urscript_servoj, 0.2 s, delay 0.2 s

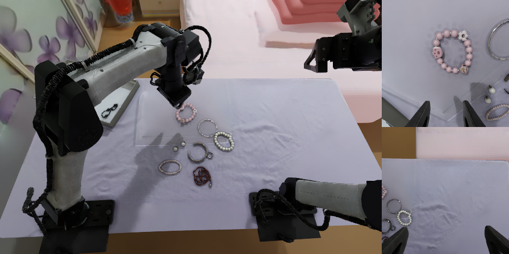R joints -12 77 99 -83 -5 -11, 281 -356 309, 50 -2 -87, 0 -100 2, 94. L joints -42 127 117 -78 0 11, 327 17 101, 3 -3 -100, -80 -60 -1, 40. Camera -32 -6 617, 45 -5 -89, -5 -100 3
servoj([-0.2161, 1.3446, 1.7297, -1.4438, -0.0925, -0.1935]) # right
rq_move(0) # right
servoj([-0.7335, 2.2157, 2.0390, -1.3571, 0.0006, 0.1928]) # left
rq_move(147) # left

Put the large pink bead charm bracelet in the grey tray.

servoj([-0.8397, 2.4303, 2.2353, -1.4011, 0.0012, 0.1386]) # left
rq_move(150) # left
